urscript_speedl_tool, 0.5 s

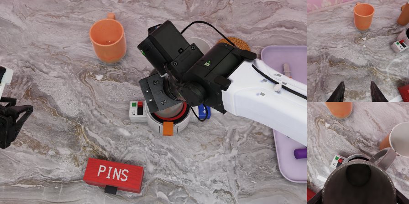R 19 568 321, -18 87 46, 92 -2 40, 82. L -286 557 269, 33 65 69, 90 0 -43, 40. Camera 723, -2 89 45, 100 2 0

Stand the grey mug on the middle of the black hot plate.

speedl(in_tool([0.003, 0.005, -0.038, -0.01, -0.01, -0.01]), a=5) # right
rq_move(0) # right
speedl(in_tool([0.000, 0.000, 0.000, 0.00, 0.00, 0.00]), a=5) # left
rq_move(146) # left
